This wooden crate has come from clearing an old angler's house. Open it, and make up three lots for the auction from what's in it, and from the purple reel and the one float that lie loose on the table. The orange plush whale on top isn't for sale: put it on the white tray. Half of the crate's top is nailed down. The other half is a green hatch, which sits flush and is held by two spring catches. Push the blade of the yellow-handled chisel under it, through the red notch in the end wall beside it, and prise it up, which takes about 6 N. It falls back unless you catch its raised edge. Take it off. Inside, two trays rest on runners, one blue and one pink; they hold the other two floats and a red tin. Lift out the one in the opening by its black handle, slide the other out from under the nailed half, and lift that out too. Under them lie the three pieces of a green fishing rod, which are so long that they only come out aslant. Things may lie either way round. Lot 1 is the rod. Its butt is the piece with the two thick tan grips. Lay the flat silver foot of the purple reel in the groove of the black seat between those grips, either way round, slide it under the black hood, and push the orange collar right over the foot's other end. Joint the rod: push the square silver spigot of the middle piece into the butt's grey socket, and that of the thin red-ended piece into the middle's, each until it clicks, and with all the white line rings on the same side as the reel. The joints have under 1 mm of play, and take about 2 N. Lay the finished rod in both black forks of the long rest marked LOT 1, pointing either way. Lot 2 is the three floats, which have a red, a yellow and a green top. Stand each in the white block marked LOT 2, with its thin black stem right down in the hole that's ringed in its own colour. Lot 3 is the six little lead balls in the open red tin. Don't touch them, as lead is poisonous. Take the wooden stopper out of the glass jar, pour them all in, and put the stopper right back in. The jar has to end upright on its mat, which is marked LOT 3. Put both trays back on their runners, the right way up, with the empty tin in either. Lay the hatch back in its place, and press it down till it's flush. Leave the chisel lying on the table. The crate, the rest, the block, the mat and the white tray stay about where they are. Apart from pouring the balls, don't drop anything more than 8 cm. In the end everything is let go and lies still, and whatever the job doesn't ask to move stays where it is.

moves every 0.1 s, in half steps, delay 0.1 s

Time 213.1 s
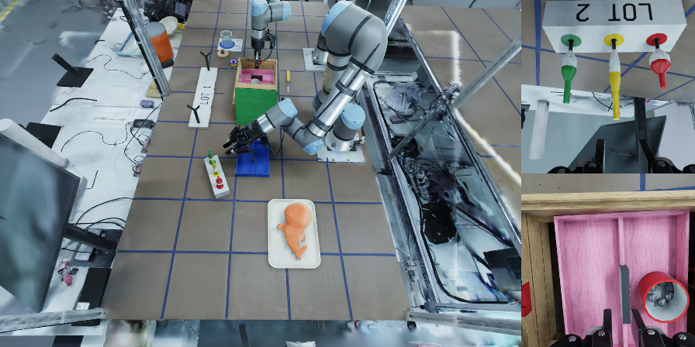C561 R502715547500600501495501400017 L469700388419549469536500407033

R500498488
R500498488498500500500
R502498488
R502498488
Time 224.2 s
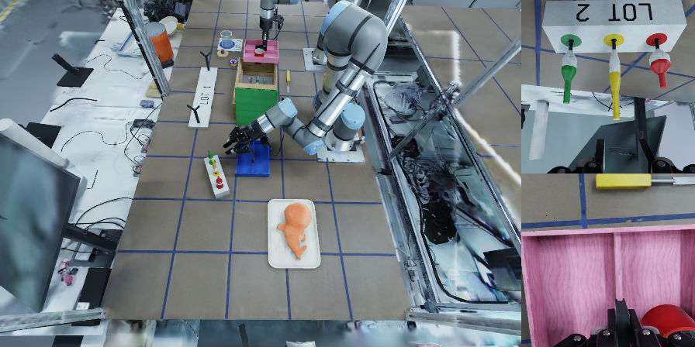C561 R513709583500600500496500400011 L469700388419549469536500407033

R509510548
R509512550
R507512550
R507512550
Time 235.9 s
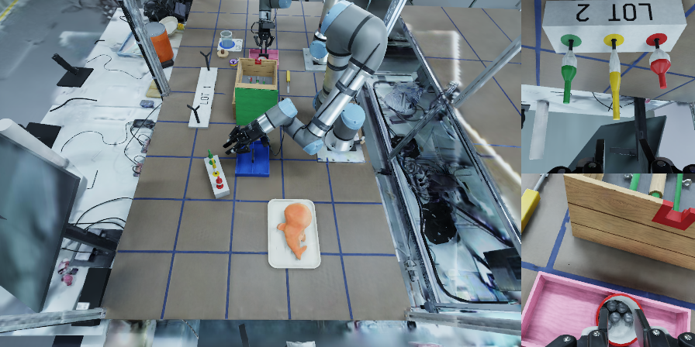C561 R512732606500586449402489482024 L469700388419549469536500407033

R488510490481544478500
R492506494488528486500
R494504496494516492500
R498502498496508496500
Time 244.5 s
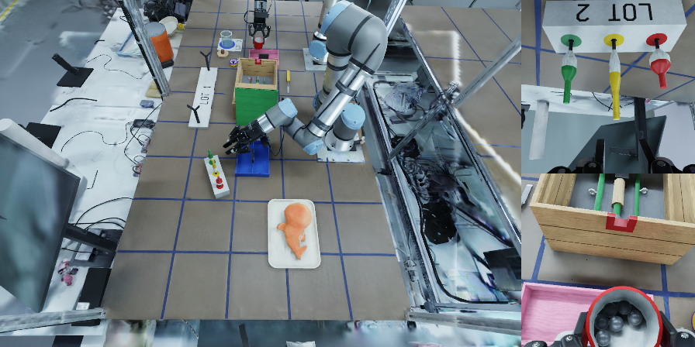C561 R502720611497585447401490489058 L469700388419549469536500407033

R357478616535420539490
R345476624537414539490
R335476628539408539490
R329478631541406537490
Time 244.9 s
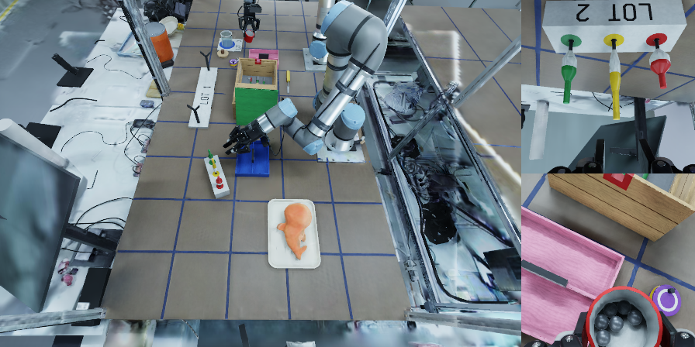C561 R486717625498591459413479456058 L469700388419549469536500407033

R327478631541404535490
R329480629541404531490
R333482622541406527490
R339484614541408523490
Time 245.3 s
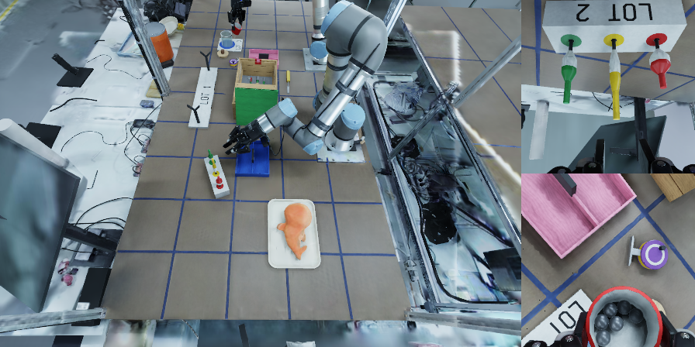C561 R465714641497597474441478423058 L469700388419549469536500407033

R349486604539414519490
R362488594536420515490
R378490581532430513490
R396492569528440509490
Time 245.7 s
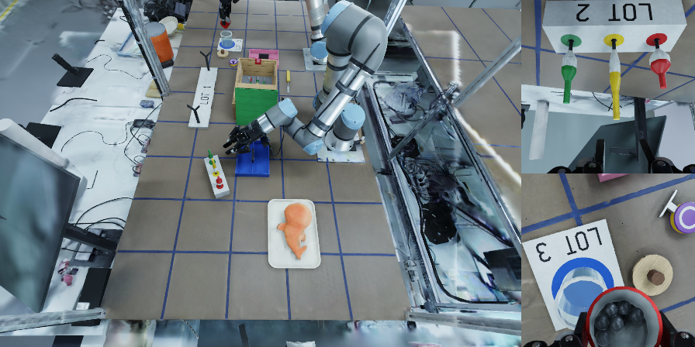C561 R447712655495599489474488404058 L469700388419549469536500407033

R417494554522452507490
R439498538516466506490
R463500523510478502490
R478502511506488502490
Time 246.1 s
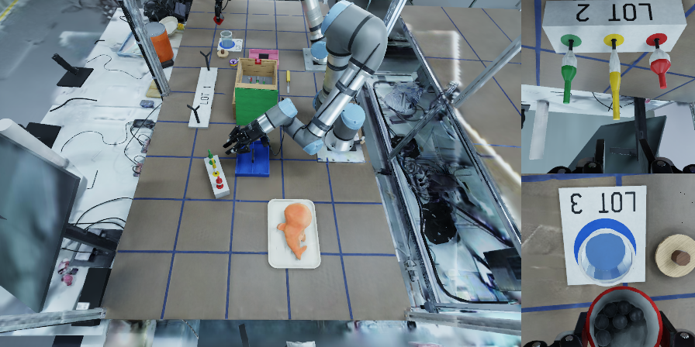C561 R436711662493600498496498400058 L469700388419549469536500407033

R488502504504494500490
R494502500
R496502498
hold
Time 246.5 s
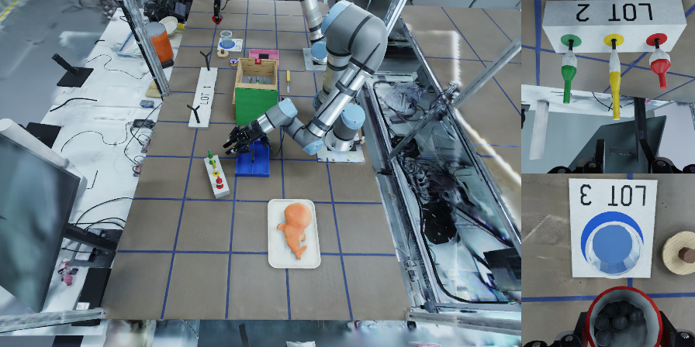C561 R434711663493600500499500400058 L469700388419549469536500407033

hold
hold
hold
hold
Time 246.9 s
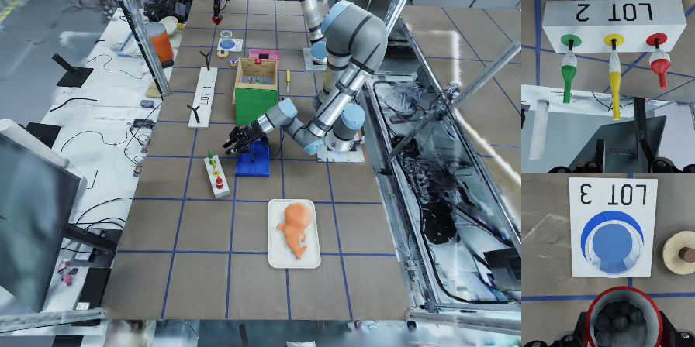C561 R434711663493600500500500400058 L469700388419549469536500407033

hold
hold
hold
hold
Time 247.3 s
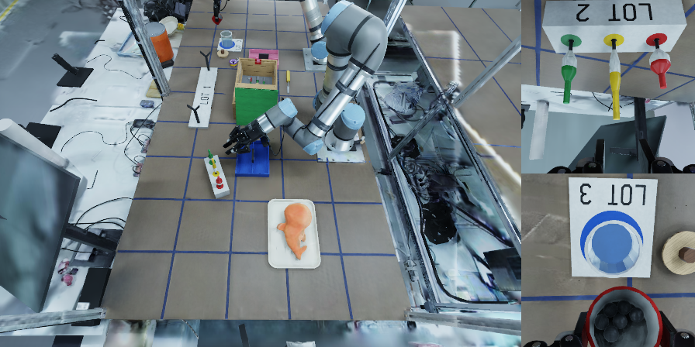C561 R434711663493600500500500400058 L469700388419549469536500407033

R500512500500500506490
R500524500500500510490
R500534500500500516490
R500538502500500518490
R502540502501500520490
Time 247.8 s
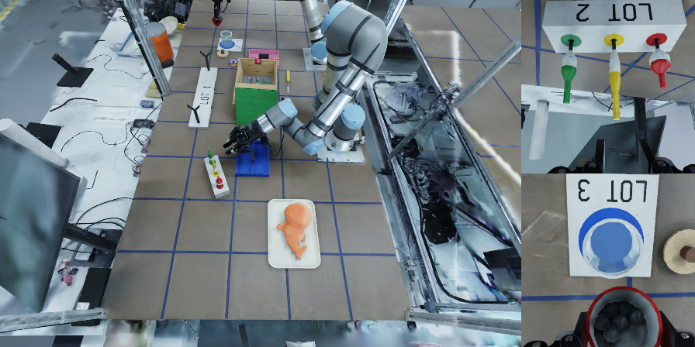C561 R434714663490599500500500400058 L469700388419549469536500407033

R502540502501500520490
R502540502501500520490
R500536502500500518490
R500530502500500516490
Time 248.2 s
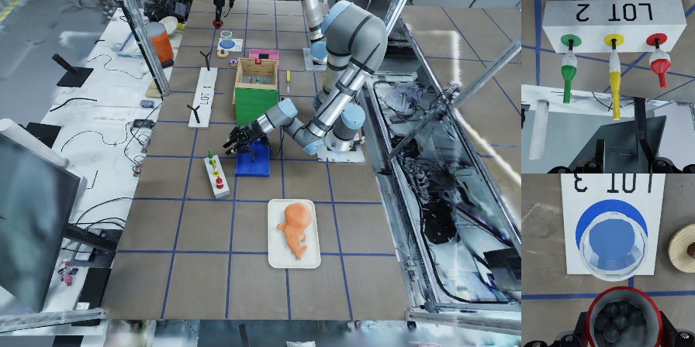C561 R434719663482598500500500400058 L469700388419549469536500407033

R500528502500500518490
R502524502501500520490
R502524502501500522490
R502520502501500522490
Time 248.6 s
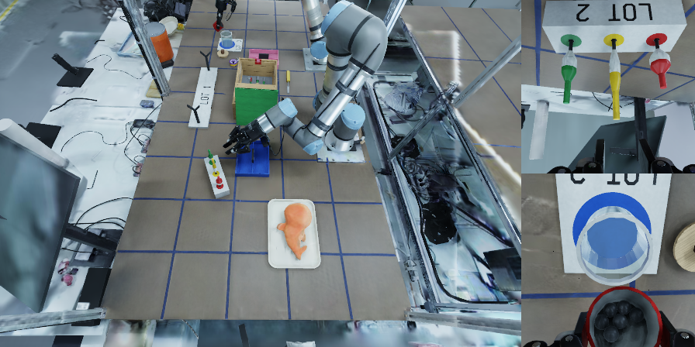C561 R434723663475597500500500400058 L469700388419549469536500407033

R502516502499500534490
R502510502499500544490
R504506502499498554490
R506502502500498562490
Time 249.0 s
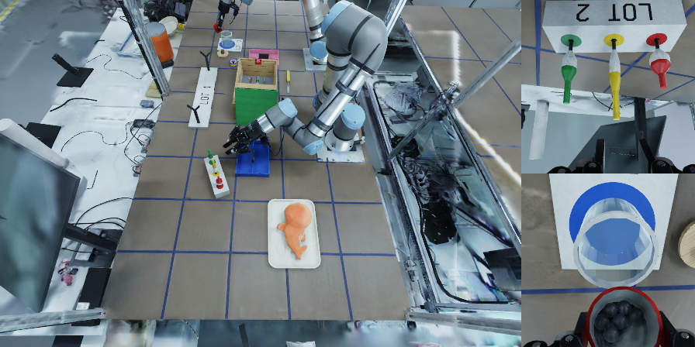C561 R434726663462593500500500400058 L469700388419549469536500407033

R510498502502498564490
R512496502502500566490
R510494500501500550490
R512496500501500546490
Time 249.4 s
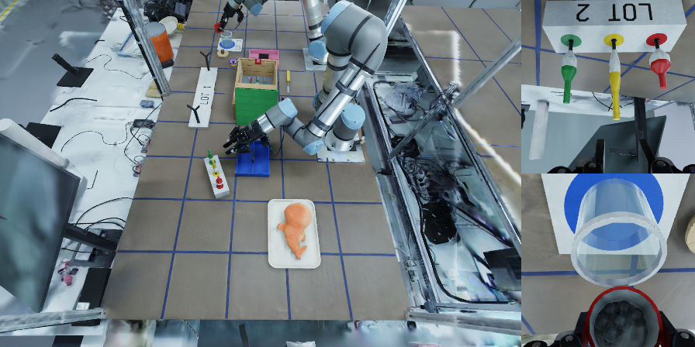C561 R434726663440580500500500400058 L469700388419549469536500407033

R512498500499500542490
R510498500499500536490
R508498500499500534490
R508498500501500530490
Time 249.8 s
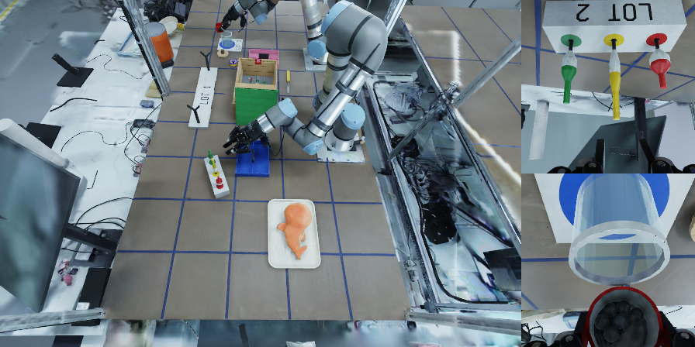C561 R435726663426568500500500400058 L469700388419549469536500407033

R508498502501500528490
R508498502501500526490
R508498502501500524490
R508498502501500524490
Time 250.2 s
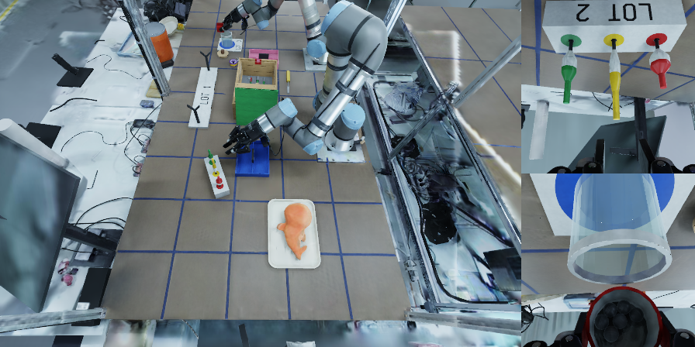C561 R436726663419558500500500400058 L469700388419549469536500407033

R508496500501500524490
R506496500501500522490
R506496500501500522490
R506498500499500522490
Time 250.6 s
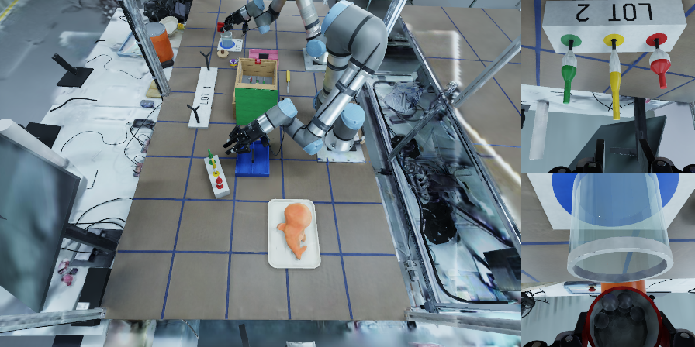C561 R437725663413550500500500400058 L469700388419549469536500407033

R508498502499500522490
R508498502499500522490
R508498502501500522490
R508498502501500522490
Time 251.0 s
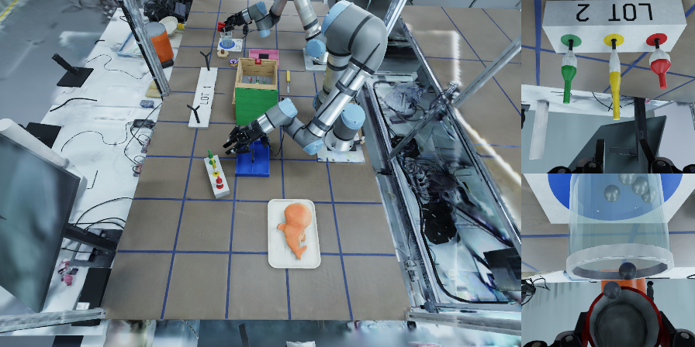C561 R437725663409542499500500400058 L469700388419549469536500407033

R506498502500500516490
R504498500500500510490
R504500500
hold
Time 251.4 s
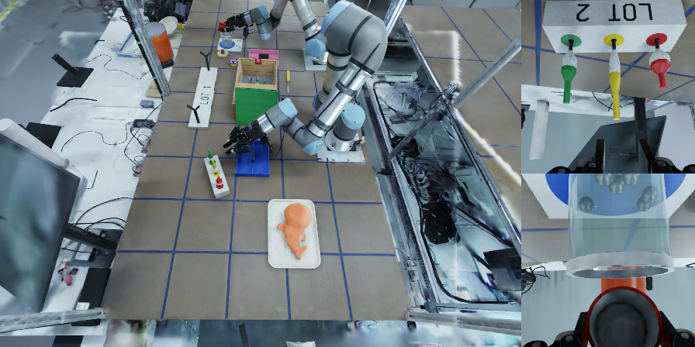C561 R438725663406535499501500400058 L469700388419549469536500407033

hold
hold
hold
hold
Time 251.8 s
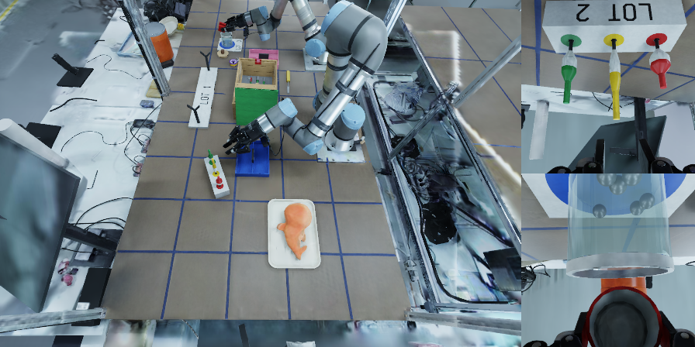C561 R438724663406534499501500400058 L469700388419549469536500407033

hold
hold
hold
hold
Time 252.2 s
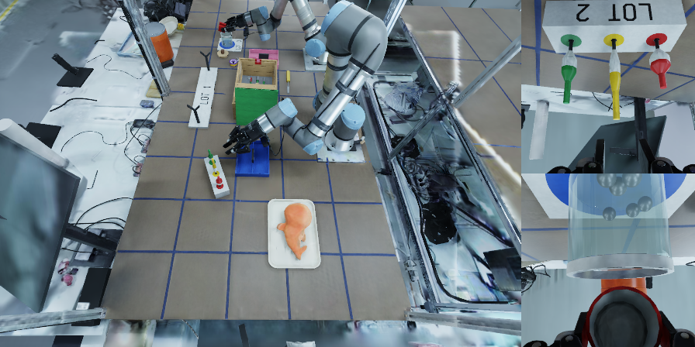C561 R438725663406534500500500400058 L469700388419549469536500407033

hold
hold
hold
hold
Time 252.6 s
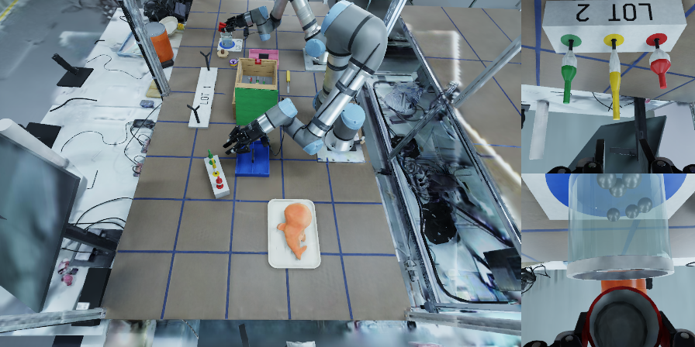C561 R438725663406535499500500400058 L469700388419549469536500407033

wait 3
R496478500500500490490
R492460500499500478490
R490446500499500464490
R490438498501500452490
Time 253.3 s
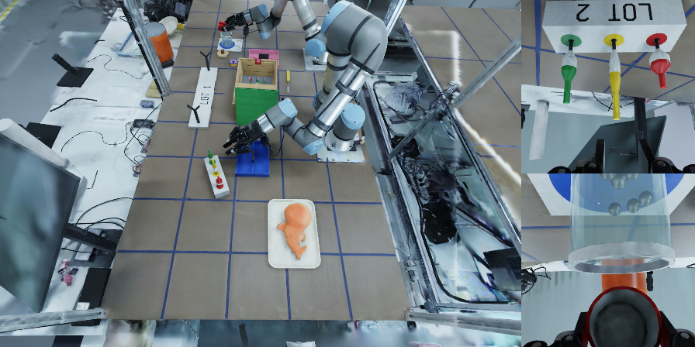C561 R438722663407538500500500400058 L469700388419549469536500407033

R492440498501500446490
R492442498500500442490
R494444496500500440490
R496446496500500438490
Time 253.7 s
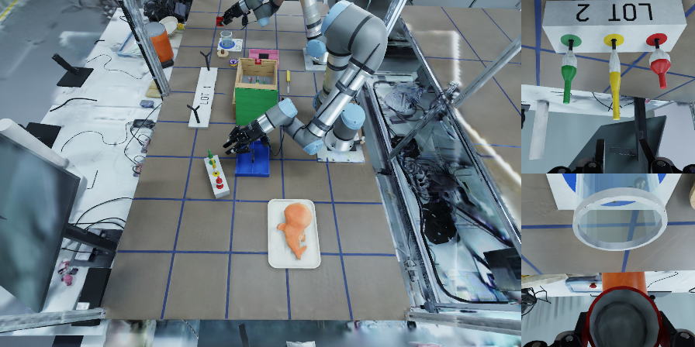C561 R436715664417557500500500400058 L469700388419549469536500407033

R496448496500500438490
R496448496500500438490
R496448496500500438490
R496446496500498440490
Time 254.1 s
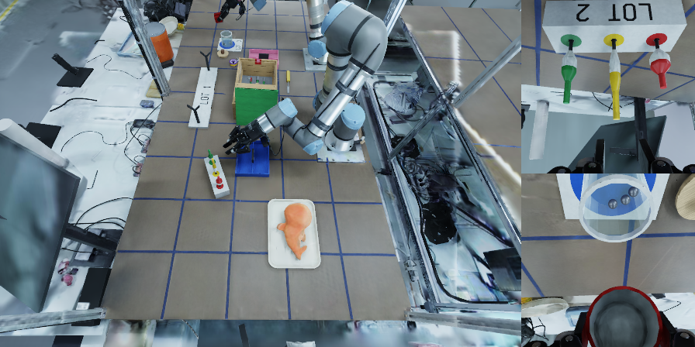C561 R435709663435576500500500400058 L469700388419549469536500407033

R496446496500498440490
R496446496500498440490
R496450496500500442490
R498456496499500444490
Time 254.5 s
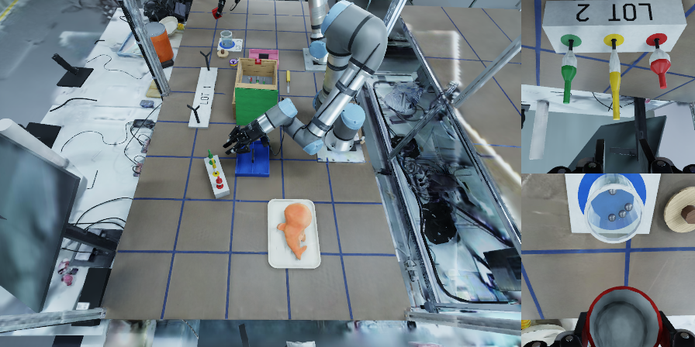C561 R434703663456590500500500400058 L469700388419549469536500407033

R498468496499500458490
R500480498499500472490
R500490498500500484490
R500498498500500492490
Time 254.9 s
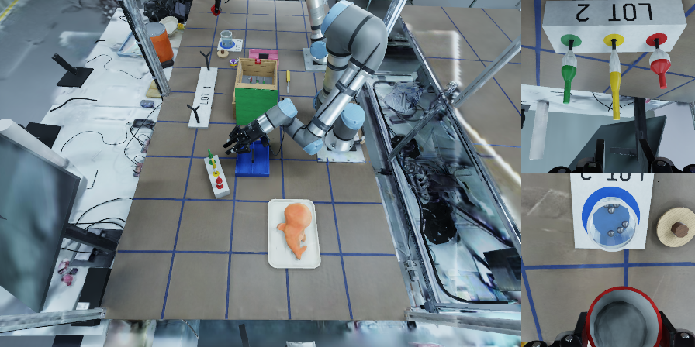C561 R434698663473596500500500400058 L469700388419549469536500407033

hold
hold
hold
hold
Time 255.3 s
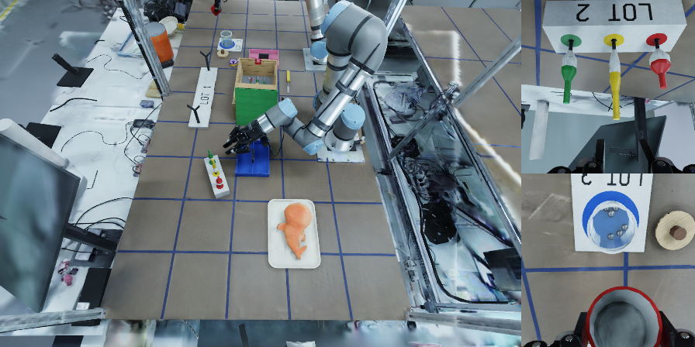C561 R434698663475597500500500400058 L469700388419549469536500407033

hold
R504504498498502500490
R514508492494508498490
R528518481490516496490
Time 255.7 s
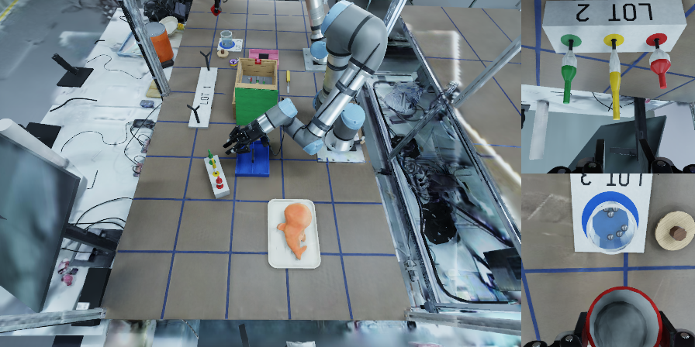C561 R434698663476597500500500400058 L469700388419549469536500407033

R547530467482526492490
R569540454474538491490
R588552440468548487490
R608562425462560483490
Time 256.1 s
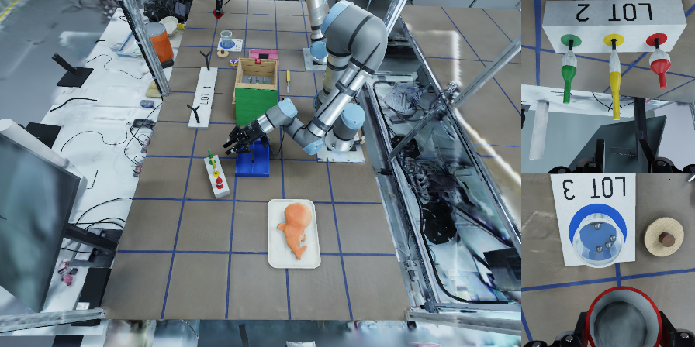C561 R439702659478597495490493401058 L469700388419549469536500407033

R624570413457568477490
R639576400453576473490
R653580390451584469490
R663580382449588463490
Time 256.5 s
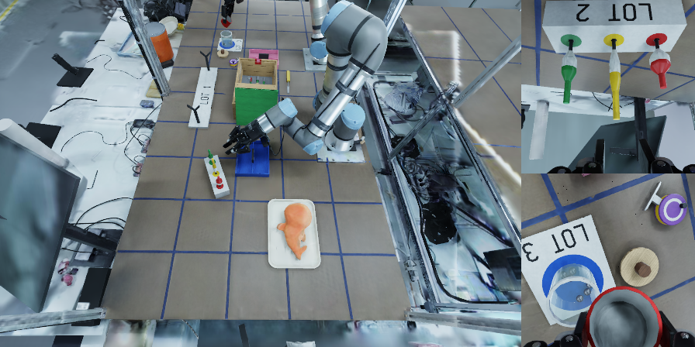C561 R453710649484597483463478410058 L469700388419549469536500407033

R671580373449592459490
R673576369449592455490
R675572367451592453490
R673568367453590451490
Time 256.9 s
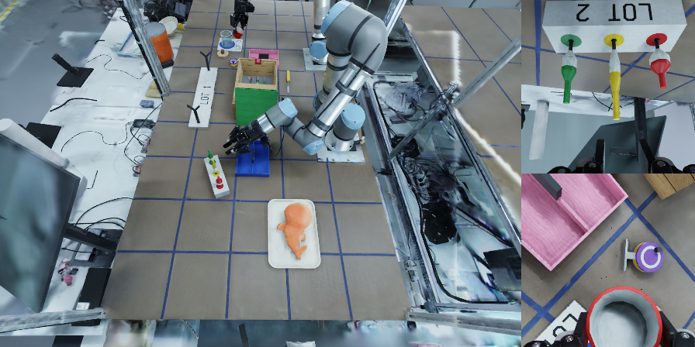C561 R473720634490594467429471436058 L469700388419549469536500407033

R667562372457586449490
R657556376461582449490
R645548386465574451490
R629542397469566455490
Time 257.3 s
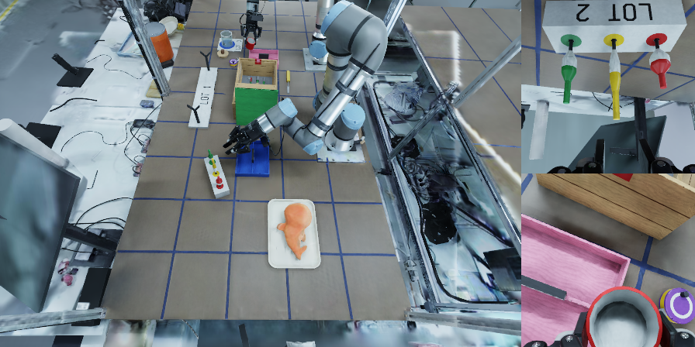C561 R493728618495588453406480472058 L469700388419549469536500407033

R612534411473556461490
R590526428477546469490
R565518448483534476490
R541512467490522484490
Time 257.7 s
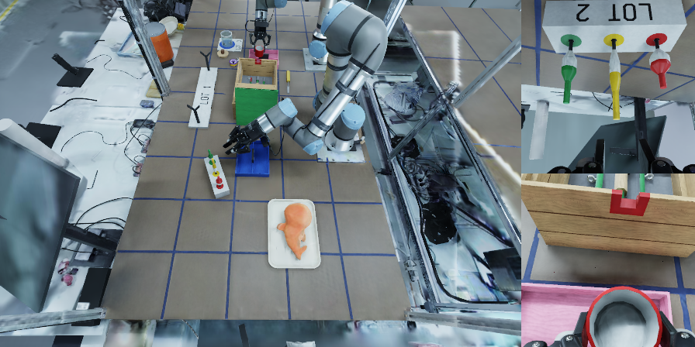C561 R506733607497583444400495497058 L469700388419549469536500407033

R524506481494512490490
R512502490498506496490
R506500496
R504500498
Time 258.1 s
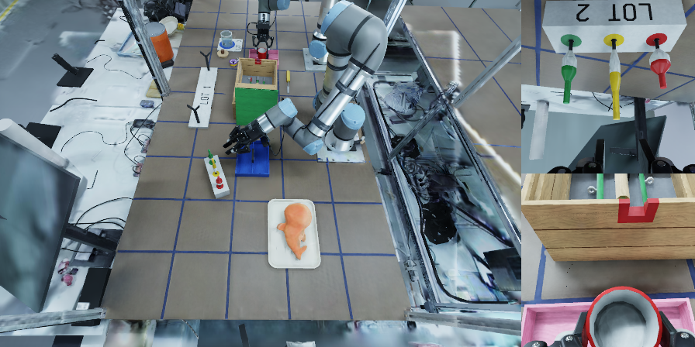C561 R510734604498581441400500504058 L469700388419549469536500407033

hold
hold
hold
hold
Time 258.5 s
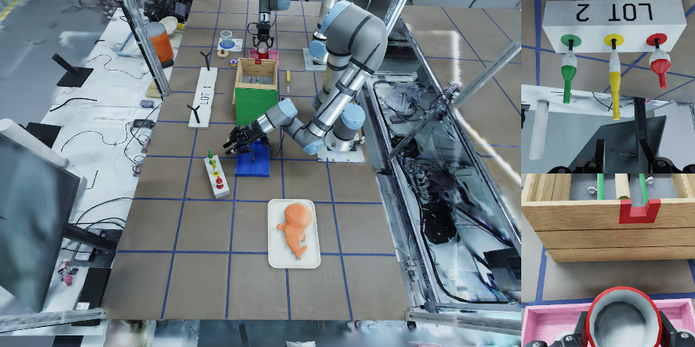C561 R511734604497581441400500504058 L469700388419549469536500407033

hold
R498512502
R498522502
R500532500
R500538500
R500538500
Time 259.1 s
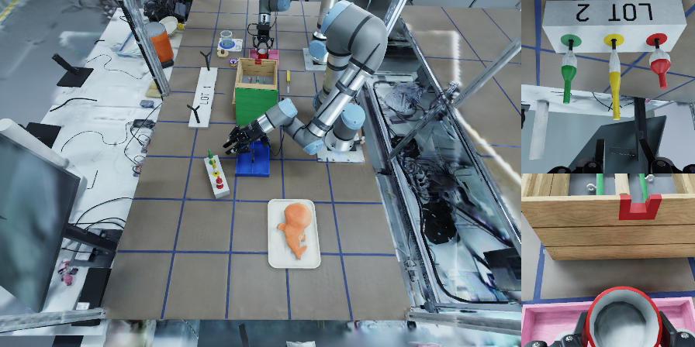C561 R510736604497581441400499505058 L469700388419549469536500407033

R500536500
R500534500
R500526500
R500524500
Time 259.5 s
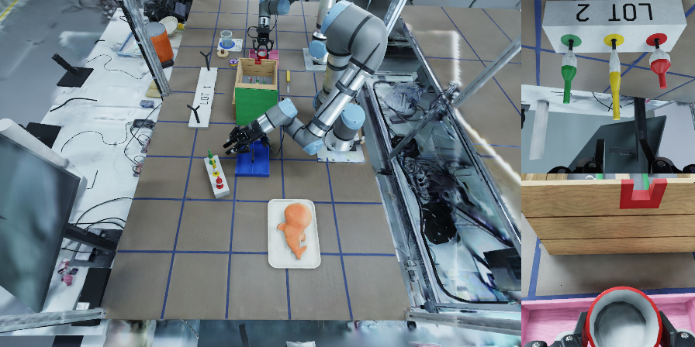C561 R510740604497581441400499505058 L469700388419549469536500407033

R500522500
R502522498
R502522498
R502520498
